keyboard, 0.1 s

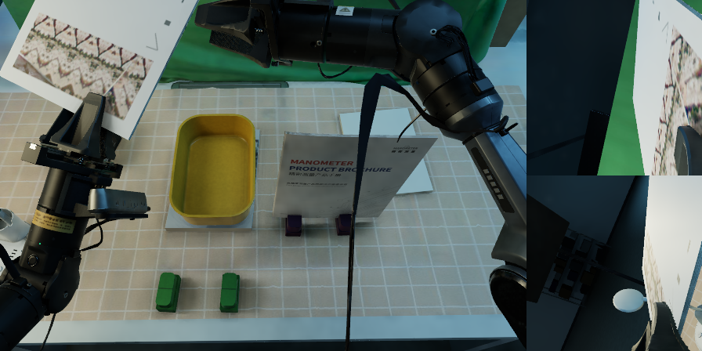R -55 289 372, -96 11 25, 21 89 41, 40. L -198 353 310, 28 -46 84, 21 89 41, 6. Camera 732, 0 86 52, 100 1 0

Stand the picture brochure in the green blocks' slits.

R> a7 w3 x6 L> x6
